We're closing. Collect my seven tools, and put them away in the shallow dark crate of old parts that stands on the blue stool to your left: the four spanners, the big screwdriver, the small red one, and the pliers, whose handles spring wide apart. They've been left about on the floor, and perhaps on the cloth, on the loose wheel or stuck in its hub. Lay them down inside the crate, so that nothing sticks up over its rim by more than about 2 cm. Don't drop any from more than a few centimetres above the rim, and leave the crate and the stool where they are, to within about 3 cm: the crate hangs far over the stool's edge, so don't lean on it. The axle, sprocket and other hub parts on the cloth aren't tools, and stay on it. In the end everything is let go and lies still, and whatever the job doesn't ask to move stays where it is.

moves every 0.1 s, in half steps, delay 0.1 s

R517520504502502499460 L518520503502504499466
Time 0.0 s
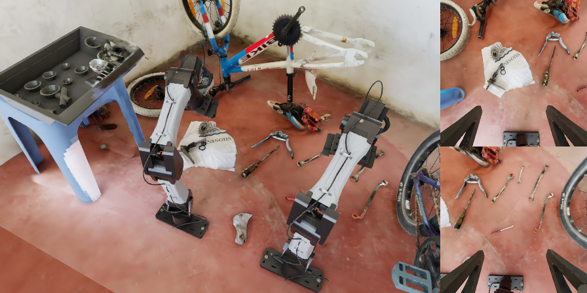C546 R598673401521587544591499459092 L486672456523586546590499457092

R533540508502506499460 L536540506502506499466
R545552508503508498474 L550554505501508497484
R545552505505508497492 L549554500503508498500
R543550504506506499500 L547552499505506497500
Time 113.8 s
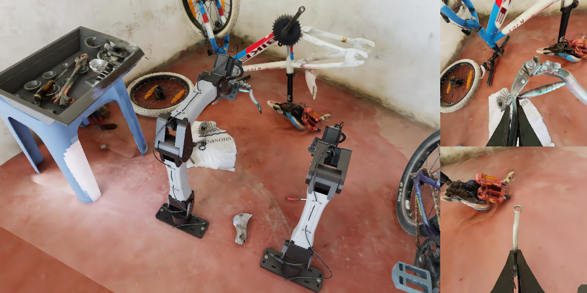C546 R609729465524561576584526452007 L510674494521564574587522457012

R473390517528494497495 L443354484540484492490
R477394516526496496495 L452366483538486493490
R483396518526496496495 L462378484535488495490
R473394514528494497495 L447368479535486495490
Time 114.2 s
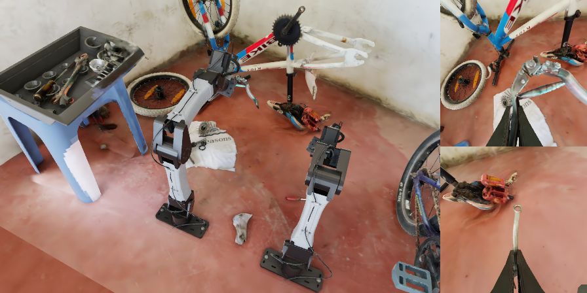C546 R608728465523560577584527453007 L507669493520561577589523460012

R462388511531494497495 L431348472539482495490
R465390512528494497495 L436350476541484494490
R473392517527494498495 L446362477540486492490
R472392515527494498495 L442360470538486493490
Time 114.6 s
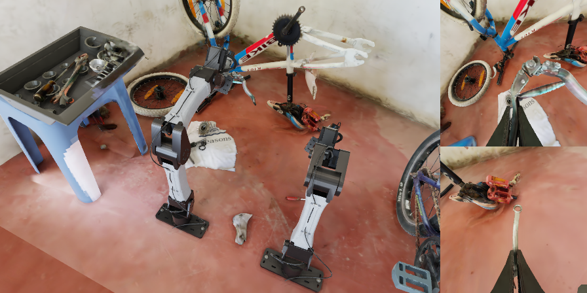C546 R605726464522558578585529455007 L503663492517559579590524463012

R464390510529494498495 L427354465537482496490
R465390512528494497495 L433358468539482495490
R473394514528494497495 L447368471539486495490
R470394512528494497495 L440364464539484495490
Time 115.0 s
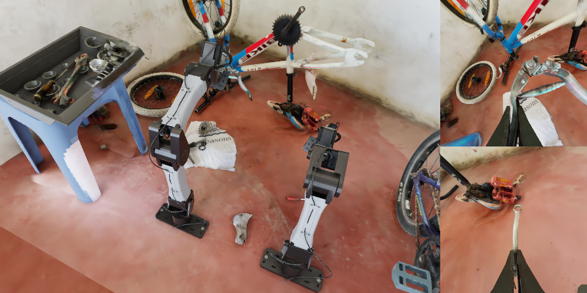C546 R602725464520556580585531457007 L498657491514556581591525466012

R463394509528494499495 L429358461539482495490
R466394509528494499495 L435366463537484496490
R464388510529494498495 L428354455541482494490
R471396511528496497495 L441370457537484496490
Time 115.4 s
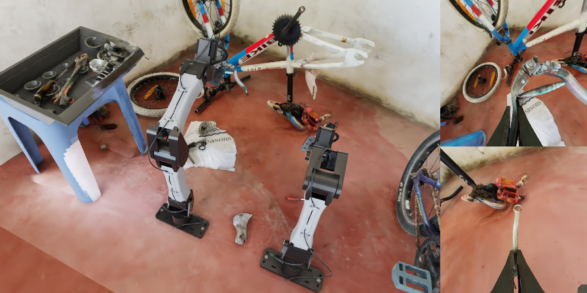C546 R600723464519555581585532458007 L494652490512554584592526470012

R463394509529494498495 L430362451539482495490
R470398509527494498495 L442376456536484497490
R468396506528494499495 L436372453537484496490
R461392505531494500495 L427364446540482496490
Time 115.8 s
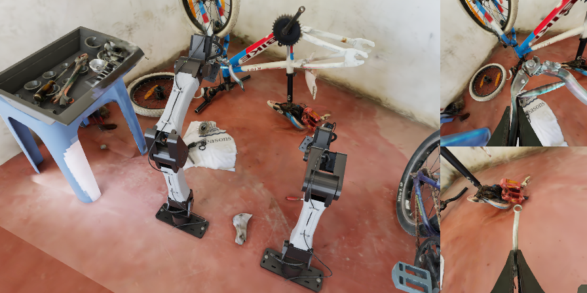C546 R597722464518553583585534460007 L489646488509551586593527474012

R464396506528494499495 L434374449538482498490
R458394507529492501495 L430364440540482496490
R469398507528494499495 L445378445537486499490
R468400506528494499495 L440380445537484499490
